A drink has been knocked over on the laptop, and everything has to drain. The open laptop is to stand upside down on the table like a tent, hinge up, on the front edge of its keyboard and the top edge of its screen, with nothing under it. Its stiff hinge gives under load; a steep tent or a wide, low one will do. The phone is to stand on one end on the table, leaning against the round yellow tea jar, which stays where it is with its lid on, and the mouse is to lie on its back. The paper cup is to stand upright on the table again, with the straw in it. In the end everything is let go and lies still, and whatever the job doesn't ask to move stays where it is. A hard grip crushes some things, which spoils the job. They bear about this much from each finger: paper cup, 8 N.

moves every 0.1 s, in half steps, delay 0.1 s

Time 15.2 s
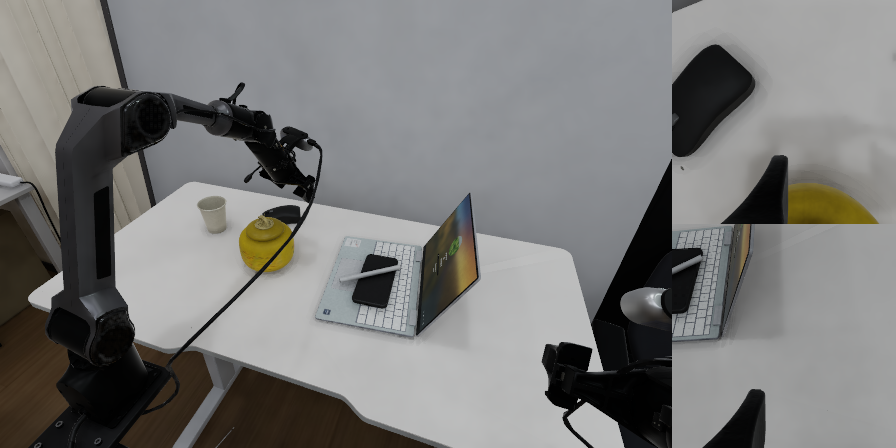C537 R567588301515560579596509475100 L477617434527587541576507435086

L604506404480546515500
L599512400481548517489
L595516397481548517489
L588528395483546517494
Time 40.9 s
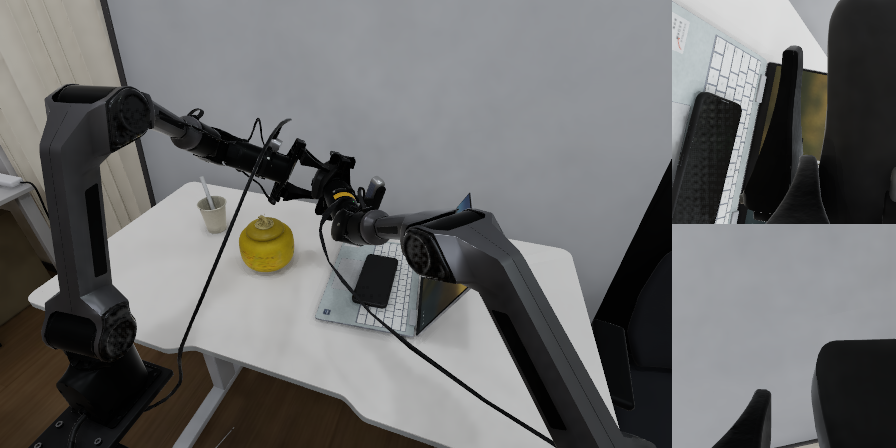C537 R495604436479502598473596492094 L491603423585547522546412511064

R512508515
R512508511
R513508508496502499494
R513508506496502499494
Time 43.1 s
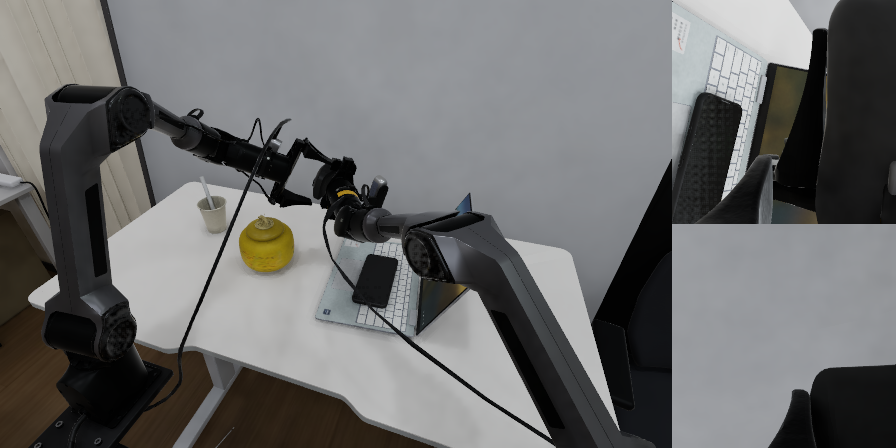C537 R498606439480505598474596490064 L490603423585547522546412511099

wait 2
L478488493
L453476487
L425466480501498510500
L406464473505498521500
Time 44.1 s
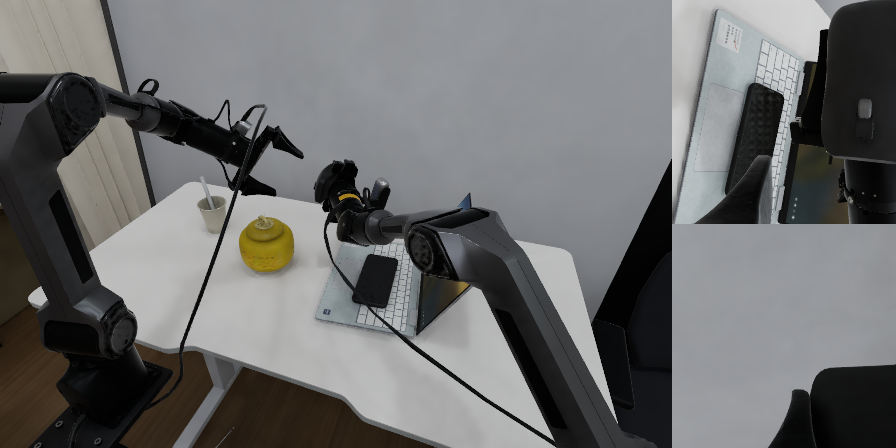C537 R498606436479505598478597491064 L472595415574562527563422504099

R455518427525464449490 L365510447521490571500
R446524424525462445490 L363510446522488571500
R437528422527462444490 L361510447524488568500
R432532420526462442490 L361510447524488568500
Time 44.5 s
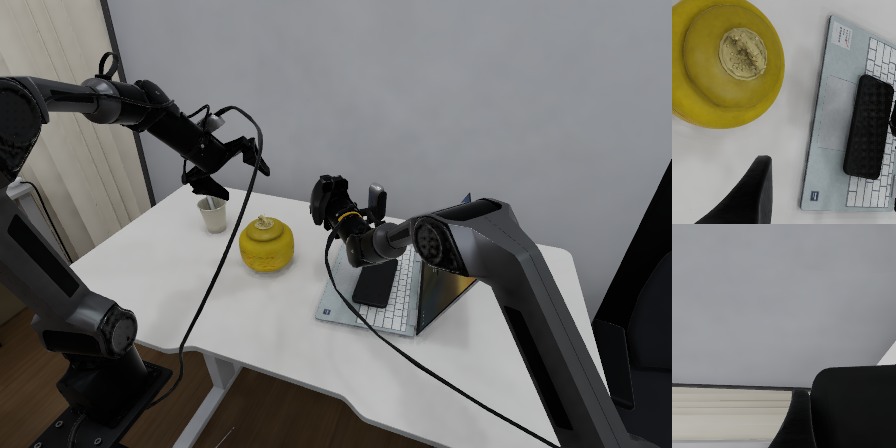C537 R492610424462502593506600501064 L452595404546581536587451498099

R427534419526462442490 L363508446523490566500
R426538420526462442490 L363504448522490564500
R426540422526462442490 L378500454520492552500
R426542422526462442490 L391498462518492545500
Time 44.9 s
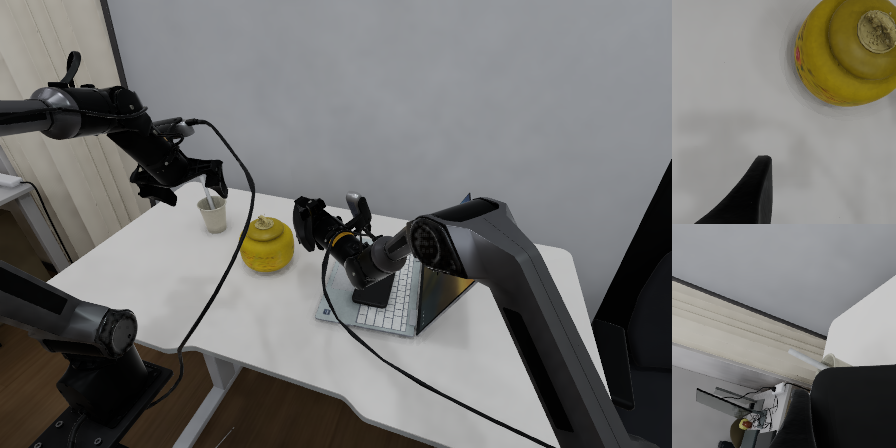C537 R481616412444505583535592518064 L432597393515587546599485496099

R427546424526462442490 L428496481512494528500
R427550424526462442490 L460496495509496514500
R427556424524462441490 L480496503506498506500
R429564425523462439490 L489498504506498504500
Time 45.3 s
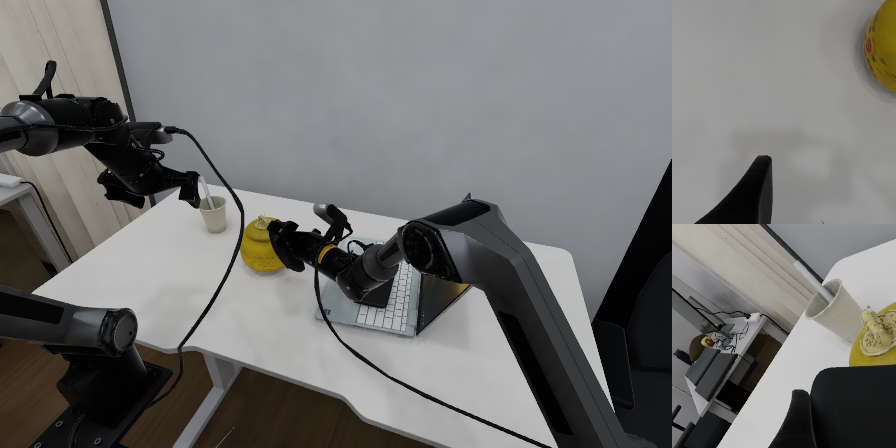C537 R468621401430512571554573541064 L421596389502586550600499498099

R432570426523462437490 L492498507505498502500
R433570428523464437490 L492496507
R435570434523464439490 L494498506
R436570438523464439490 L495498504
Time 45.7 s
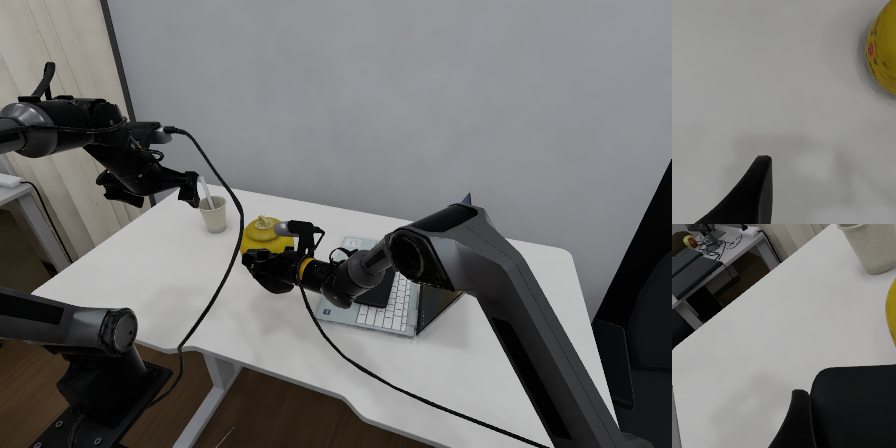C537 R456630389423528557563546562064 L421596389502586552600499497099

R442572442523464439490
R447574446523464439490
R460572459521468444490
R472570468520470448490
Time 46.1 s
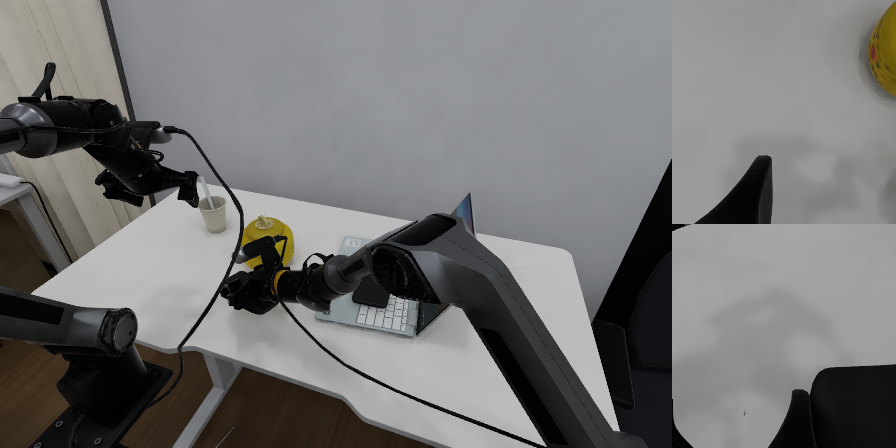C537 R446639379424545546558517580064 L421596390501585552600500498099

R488560483513480464490
R497550492507490477490
R504544499502498489490
R504540501500500494490
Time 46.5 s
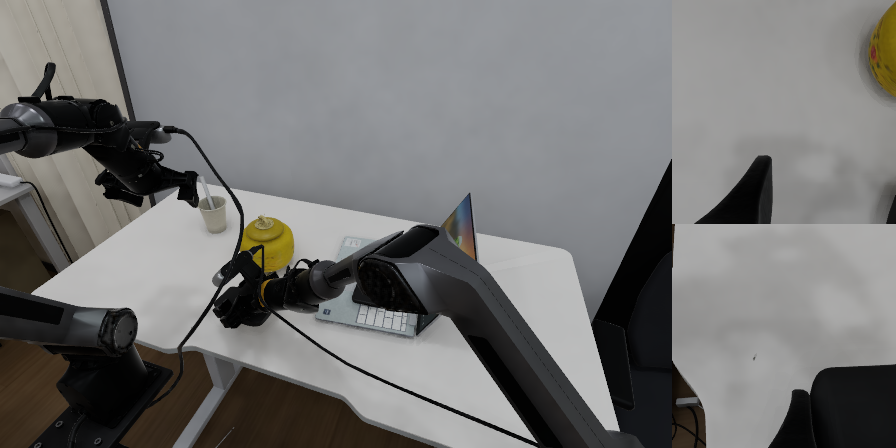C537 R443647376427555541549500587064 L421596390501585552600500498099

R504538501
R502536499
R501526502
R501514502
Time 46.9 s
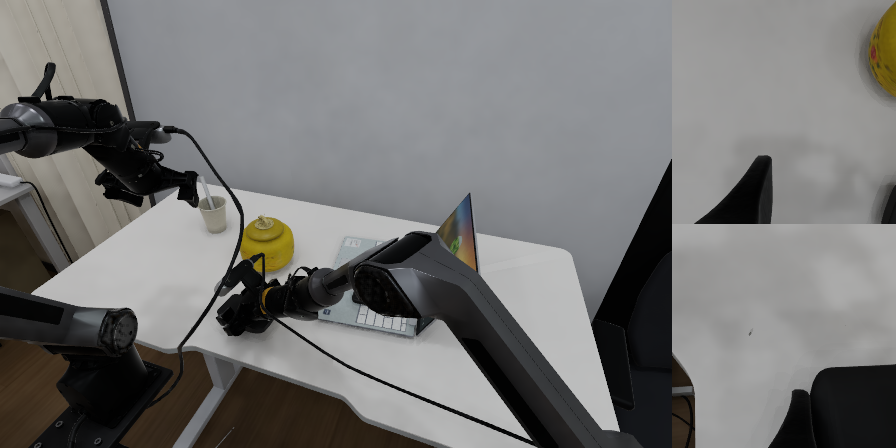C537 R443653376429557541549498587064 L421596390501585552600500498099

R501508502498502501529
R499504503498502501529
R501506502498502501519
R502508499
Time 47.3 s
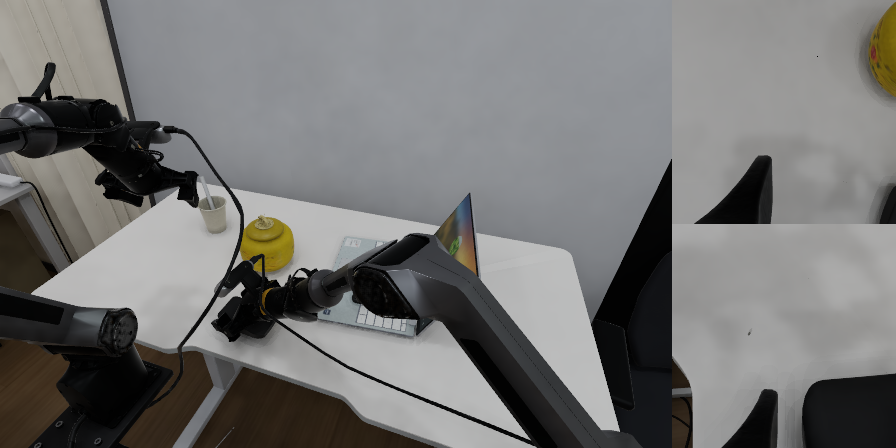C537 R443653376428556541549498587091 L421596390501585552600500498099

R504510499
R504510499
R503508497
R502506499
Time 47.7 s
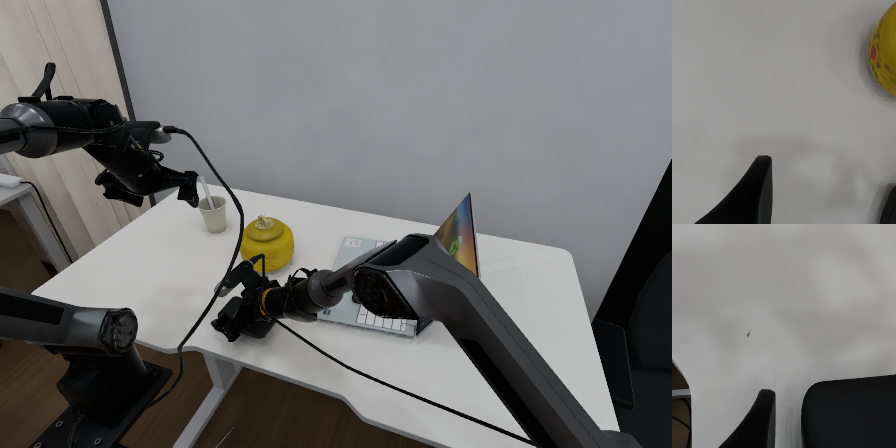C537 R443653376428557541549499587092 L421596390501585552600500498099

R502504499
R502504499
hold
hold
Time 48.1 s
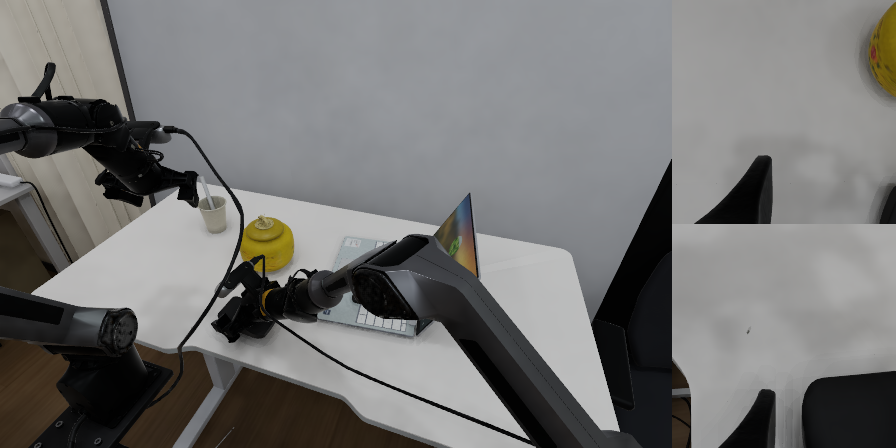C537 R443654376429557541549499587092 L421596390501585552600500498099

R518482490
R533462480
R552438486499506498509
R562416502499510498509
R576416537496526495505
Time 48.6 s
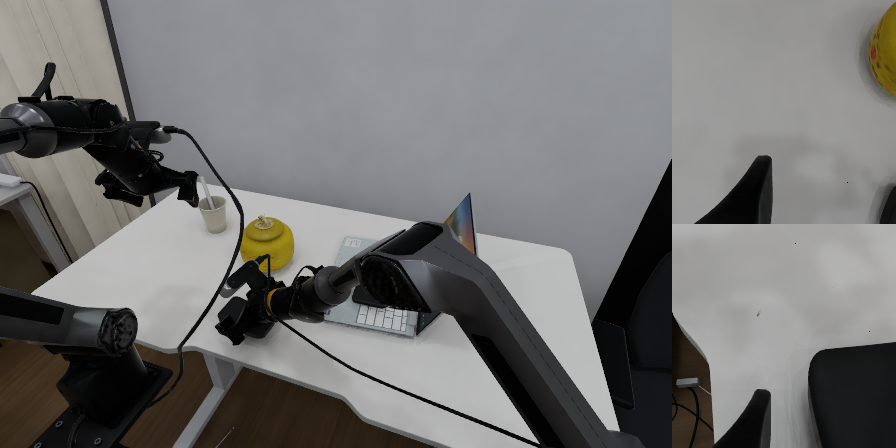C537 R448649372430559541550500587097 L421596390501585552600500498099

R595430564492540490500
R611450580487552486500
R619462581481558483500
R626468577480562484500
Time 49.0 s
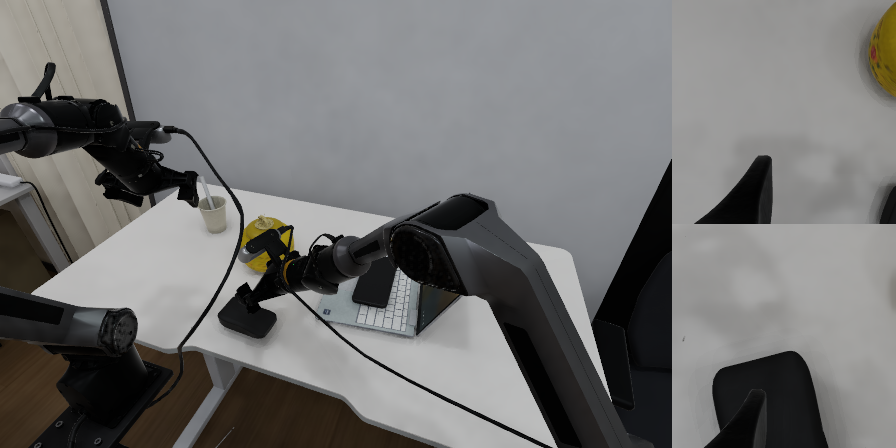C537 R461638382442564551567500575099 L421596390501585552600500498099

R628466574478564486500
R627462566477566489500
R628462557476566491500
R626466541475566494500
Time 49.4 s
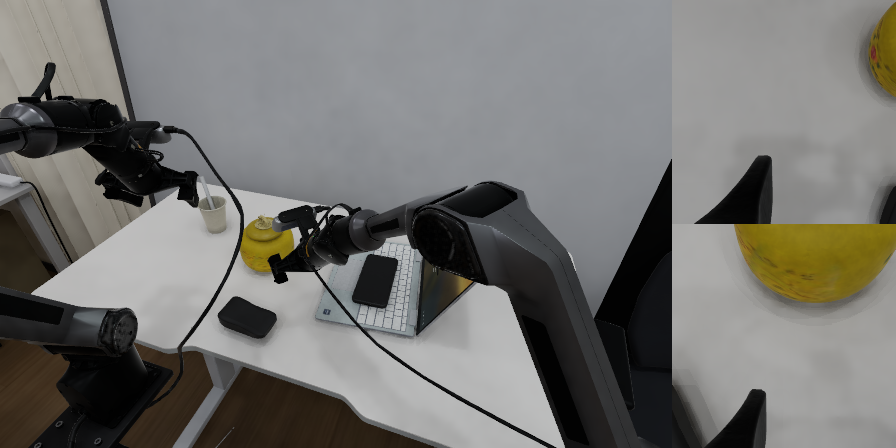C537 R481634393468575558588501547099 L421596390501585552600500498099

R627470530473566495500
R622472517471566495500
R619476507469566496500
R613482495468564499500
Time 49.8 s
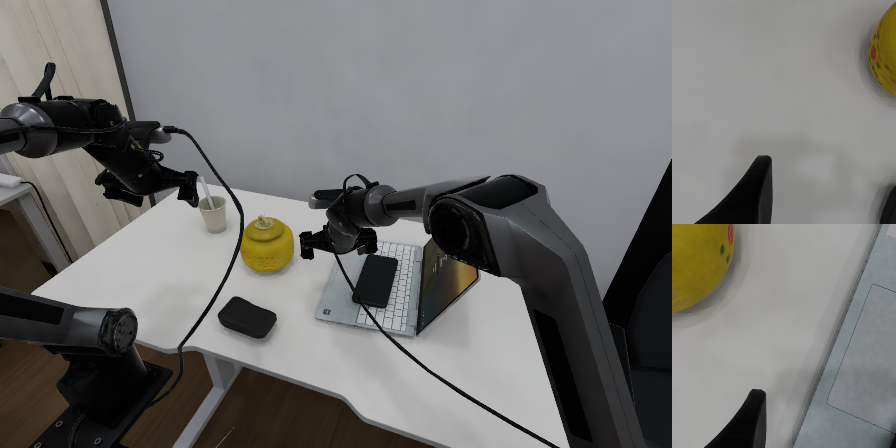C537 R500631398492584553599502512099 L421596390501585552600500498099

R607488486466562499500
R588510486471552502500
R570528488475542500500
R544530491485526499500
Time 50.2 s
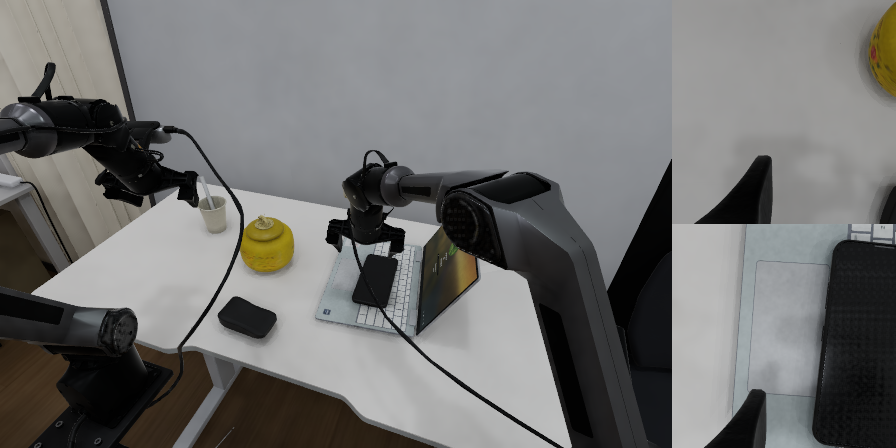C537 R515630397506592539598502480099 L421596390501585552600500498099

R523520494491514499500
R512506498496506499500
R508500499
R508500499
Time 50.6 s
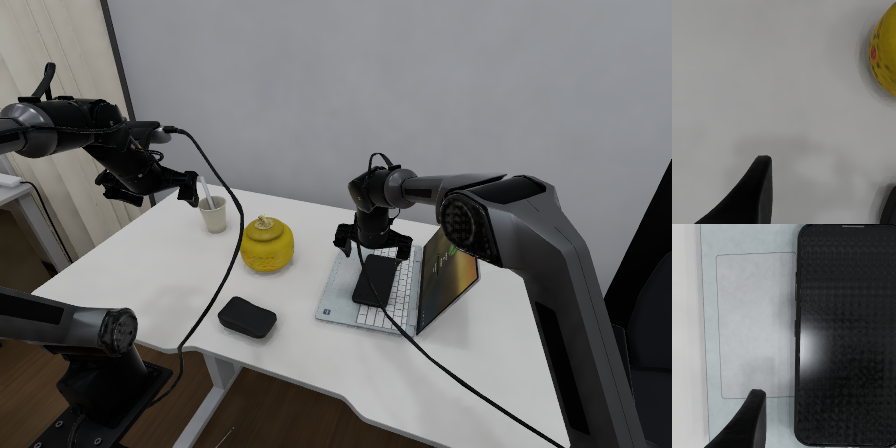C537 R518634397509594534596501472099 L421596390501585552600500498099

R508500499
R508500499
R506500500
R504500501
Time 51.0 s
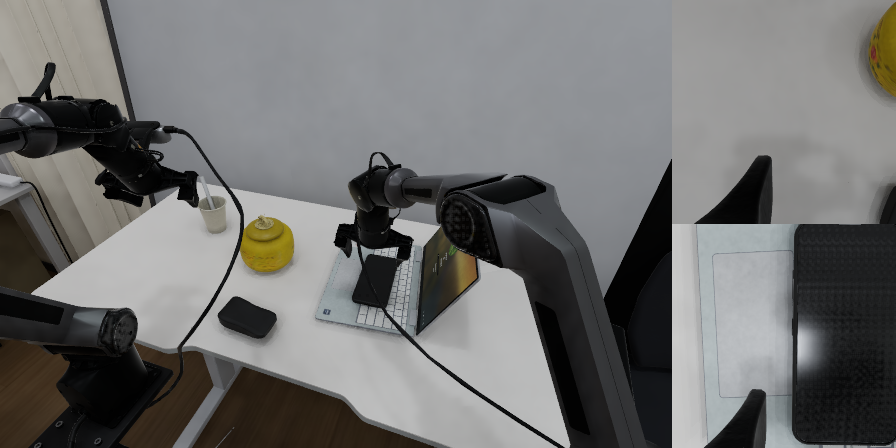C537 R519634396509594533596500472099 L421596390501585552600500498099

hold
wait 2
R503524508
R507550513
R511574519
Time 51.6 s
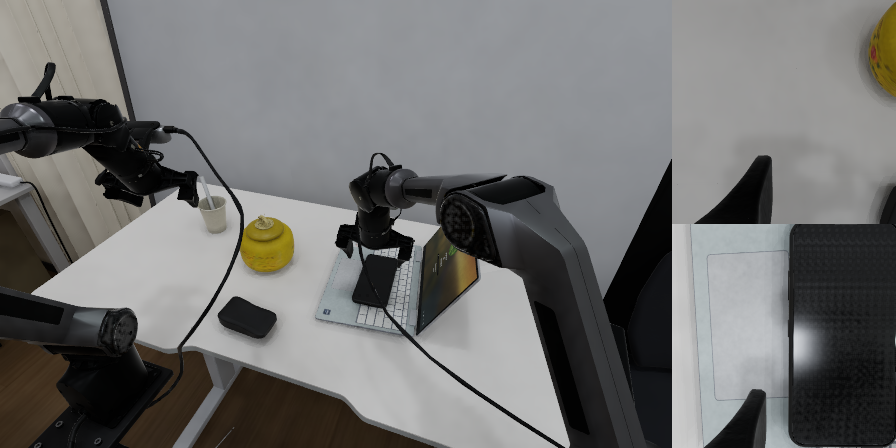C537 R520635396510594532596500471099 L421596390501585552600500498099

R510582524
R507560521
R506554523
R504552528506500500500
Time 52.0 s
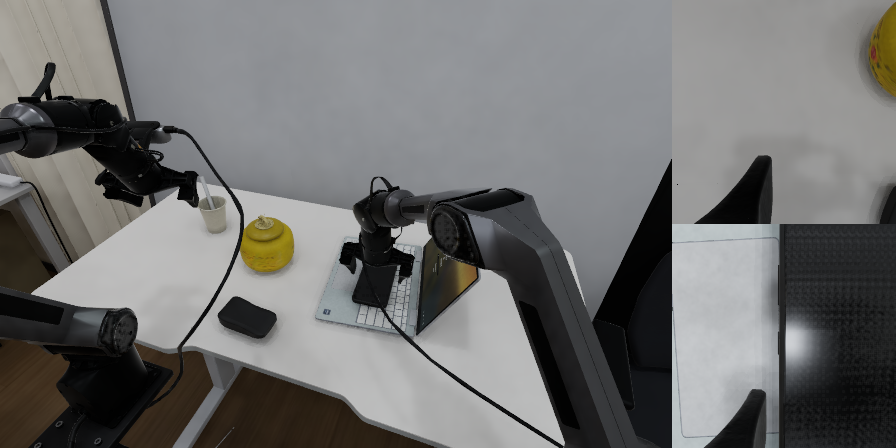C537 R522648398510595530596499471099 L421596390501585552600500498099

R502538525506500500500
R502528518
R501518516
R500514517
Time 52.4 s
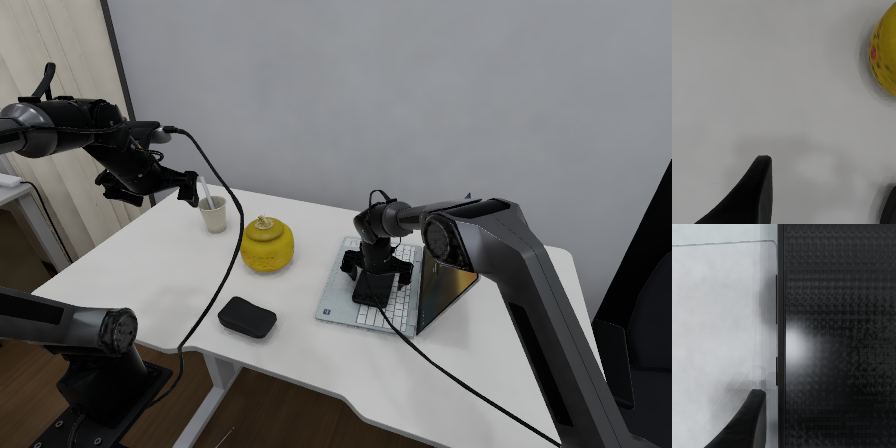C537 R522655401511595531596499470099 L421596390501585552600500498099

R499514515
R498508511
R499502509
R500504506503498501494
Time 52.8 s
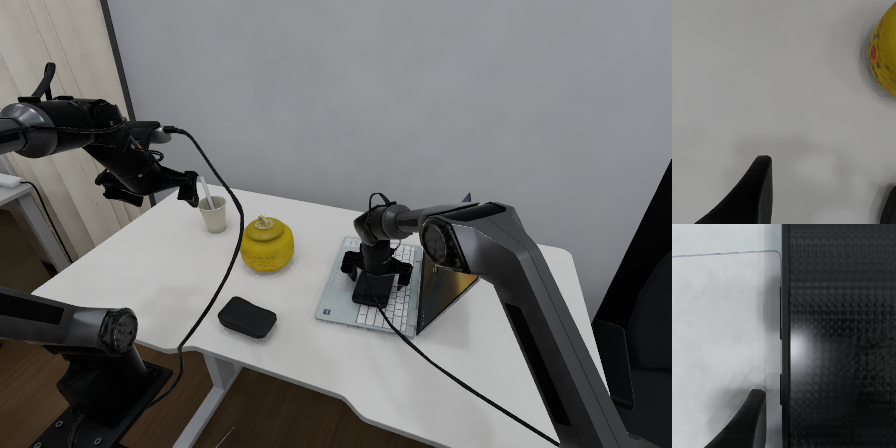C537 R523657402510594531596499470099 L421596390501585552600500498099

R500504506503498501494
R500502506503498501488
R497504503503498501488
R497504503503498501488
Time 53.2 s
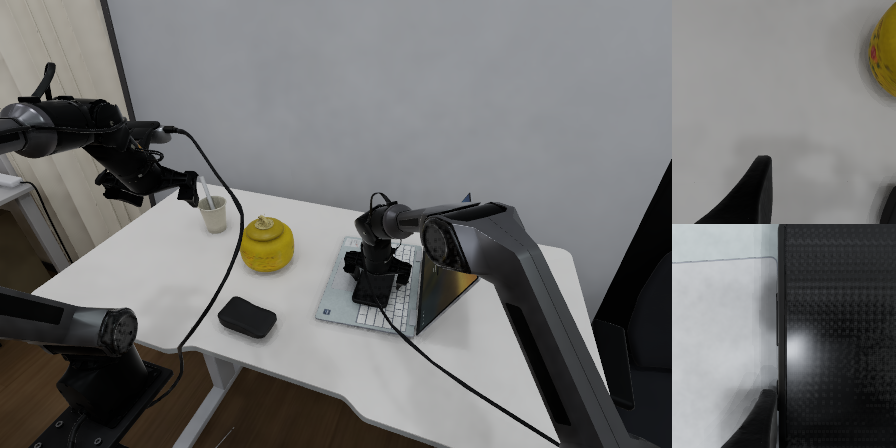C537 R523657403510594532595500470088 L421596390501585552600500498099

R498504501500500500488
R499504498499500498488
R501504496499500498488
R501504497499500498494
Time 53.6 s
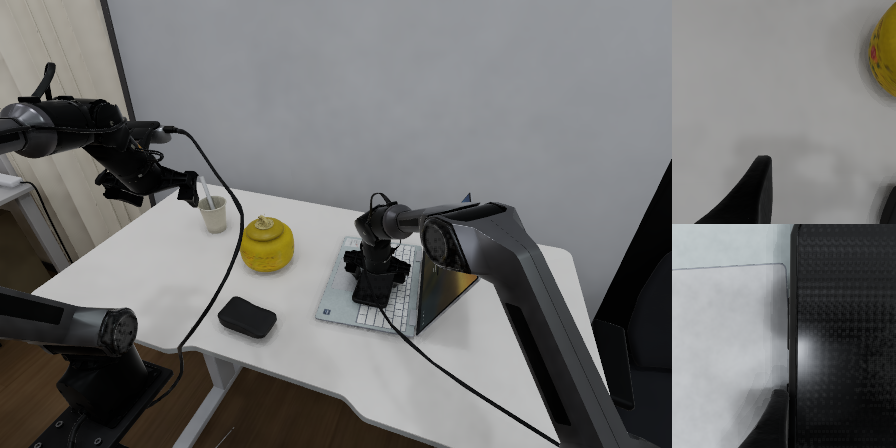C537 R522657403509594533596501471081 L421596390501585552600500498099

R501504497499500498494
R501498497499500498494
R503492497500500500504
R502480495
R502468495
R502456493
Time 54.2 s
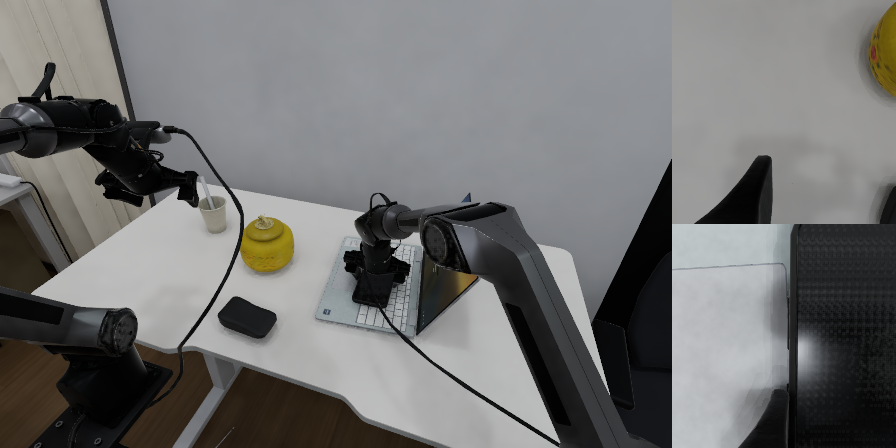C537 R522657403510594533596501471081 L421596390501585552600500498099

R500442494
R497444499
R495450504
R493458509
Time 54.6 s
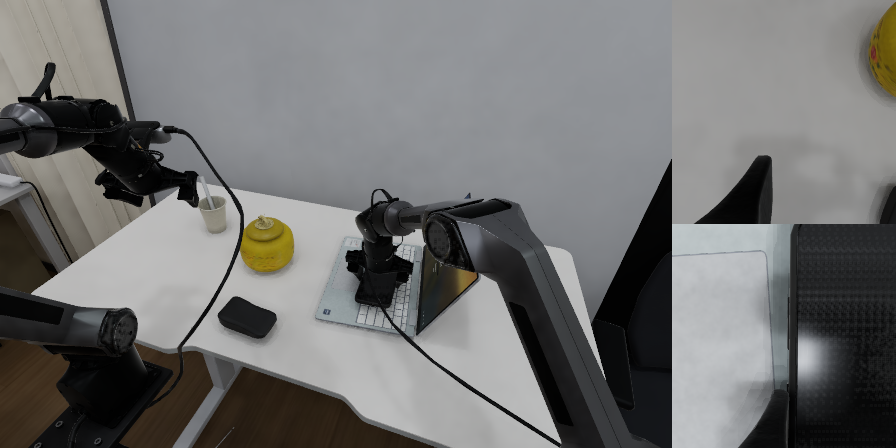C537 R524654401511595531595498470081 L421596390501585552600500498099

R492462507
R492464507
R493464509
R494468506
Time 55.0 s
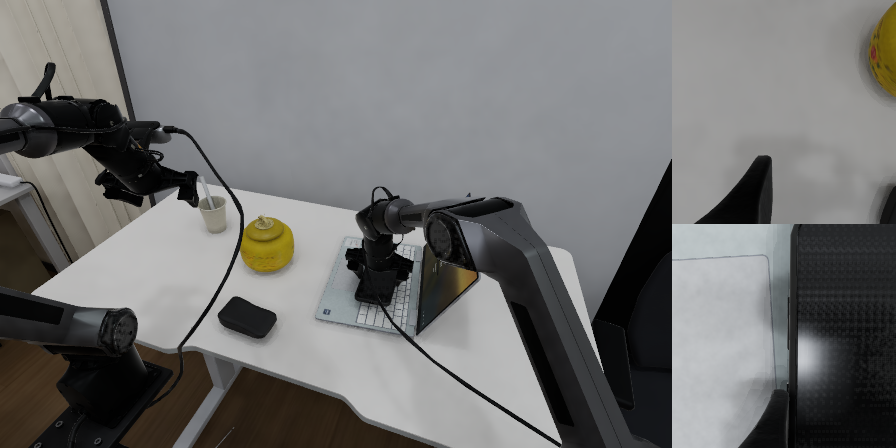C537 R524653401511594531595499470081 L421596390501585552600500498099

R496480506
R497490503
hold
hold
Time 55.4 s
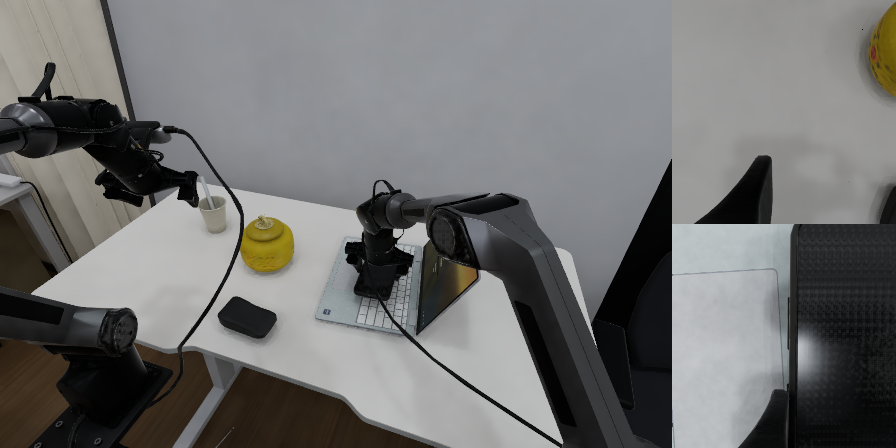C537 R523650402510594533596500470081 L421596390501585552600500498099

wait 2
R494486500495510510500
R487472500493520522500
R474460505487532534500
R465452510484540544500
R458452513481546549500
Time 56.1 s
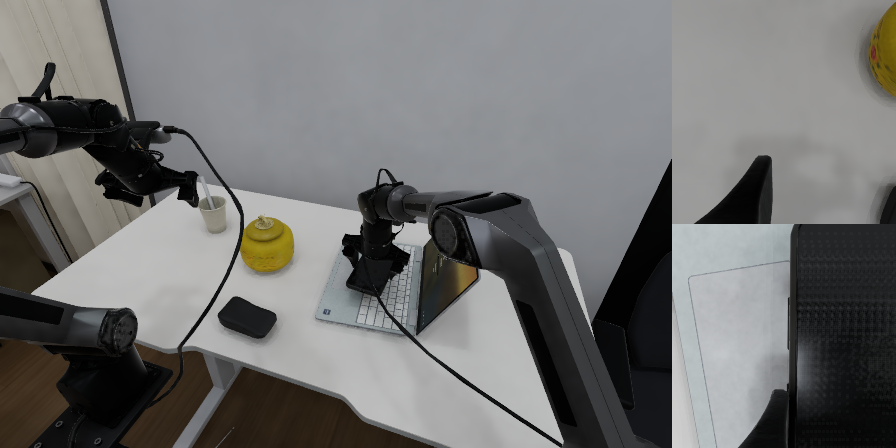C537 R519645402502596527591510460081 L421596390501585552600500498099

R453464510480548552500
R446476508475548551500
R444480509475548551500
R440480510475548551500
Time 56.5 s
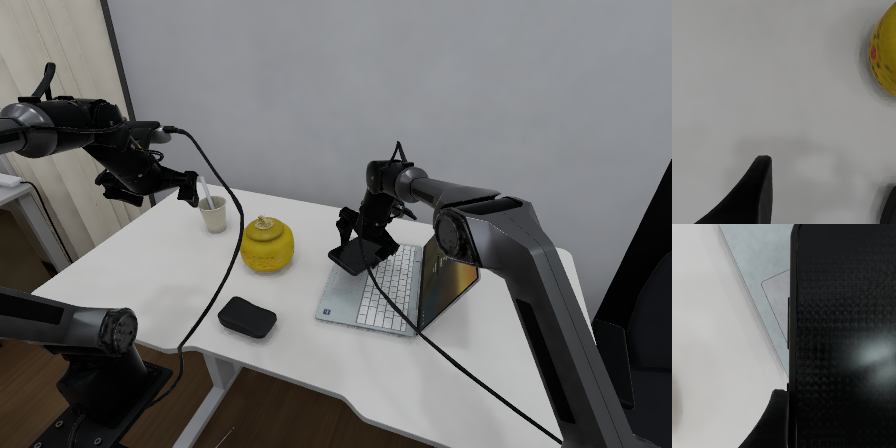C537 R511637405481596520573527437081 L421596390501585552600500498099

R438480511476548553500
R435480514476550553500
R436480516476550553500
R434482519476550553500
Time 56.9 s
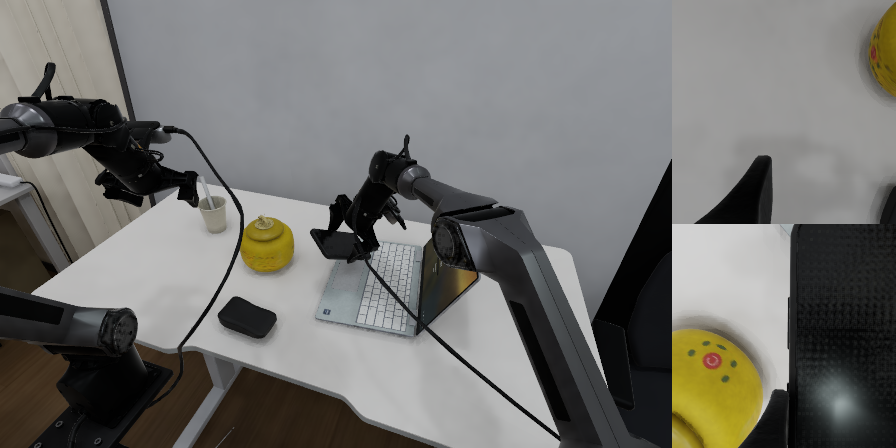C537 R501633406460590517545535418081 L421596390501585552600500498099

R435482521477550555500
R435484525479550556500
R434484529479552556500
R438492528479552554500
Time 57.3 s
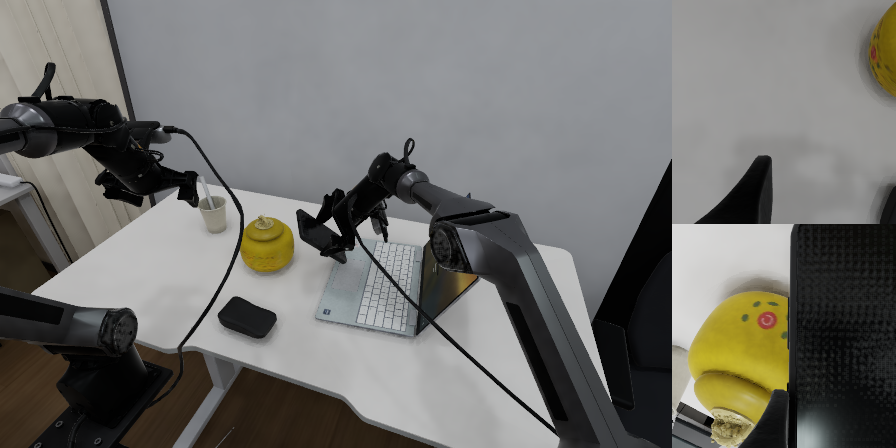C537 R490630409440578520512533406081 L421596390501585552600500498099

R437496526477552555500
R438504524477550555500
R433504521477550555500
R439514519476548553500
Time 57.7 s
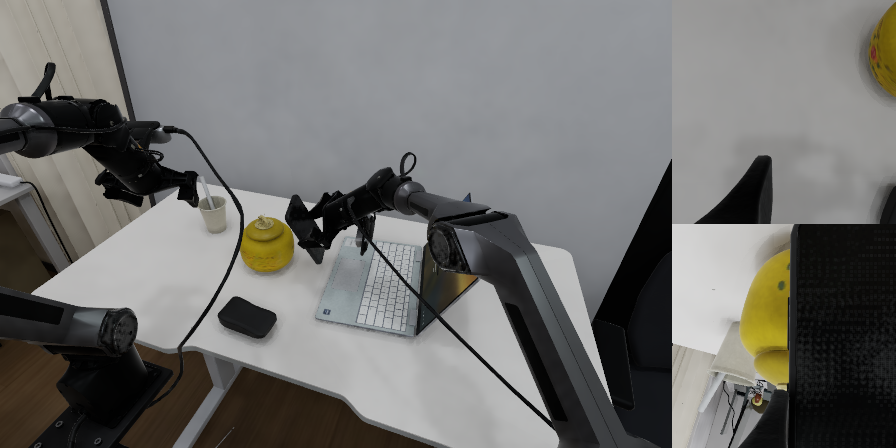C537 R481629413427562531478521405081 L421596390501585552600500498099

R447524518477546550500
R460538518483532536500
R470550517489522523500
R479550514493510511500
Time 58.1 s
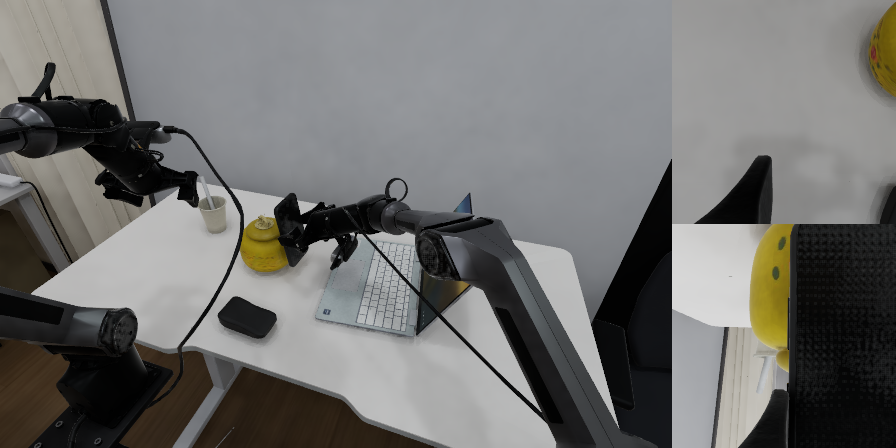C537 R473633416423548542454504412081 L421596390501585552600500498099

R482540510498504505500
R486524507
R489516506
R491508503
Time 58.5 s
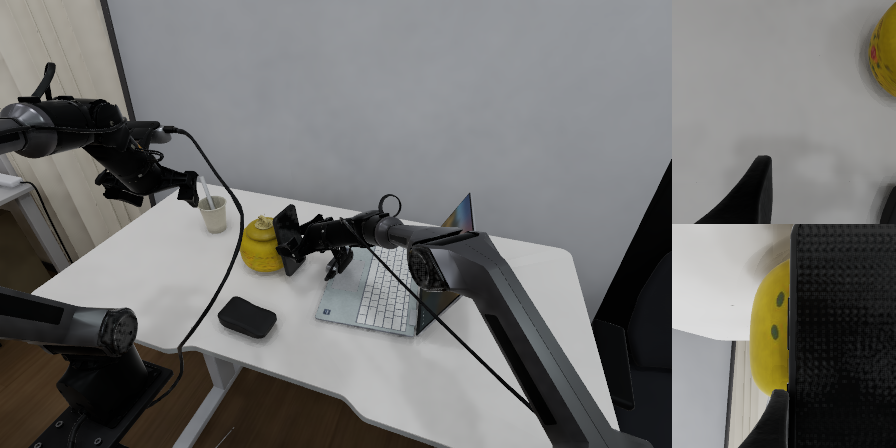C537 R472640417423547544451502413081 L421596390501585552600500498099

R492504501
R494500500498502505520
R494500500498502505520
R493502498497502503512
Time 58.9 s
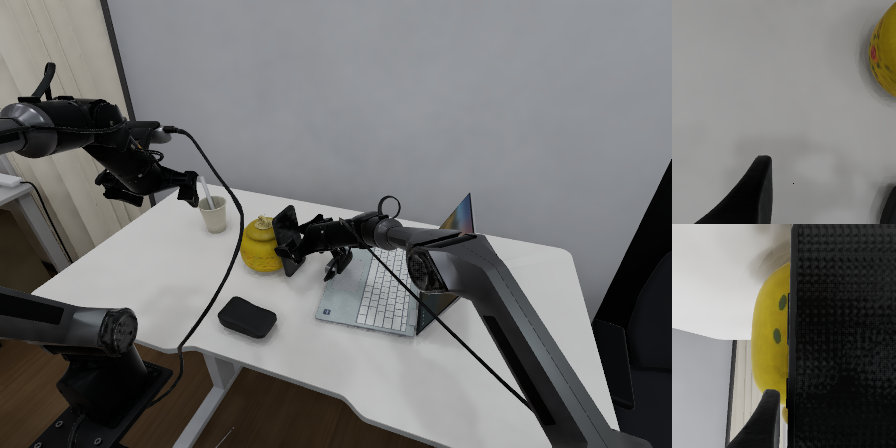C537 R471640418423546544451502413093 L421596390501585552600500498099

R495508498
R497512497
R499512498
R501514497
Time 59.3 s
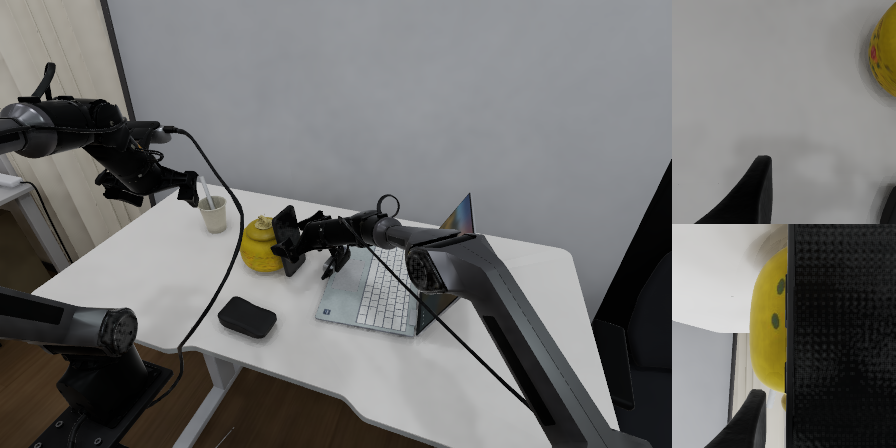C537 R471639418423545545451501413099 L421596390501585552600500498099

R501514497
R501512497
R501510497
R501506497
